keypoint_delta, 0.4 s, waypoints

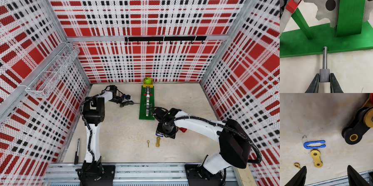R 157 733 252, 2 100 -1, 93 -2 -36, 69. L -79 759 524, 87 48 7, -6 25 -97, 18. Camera 806, -1 77 64, 100 1 0

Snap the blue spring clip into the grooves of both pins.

R483515511489499493503501507 L500500500501496514499504486
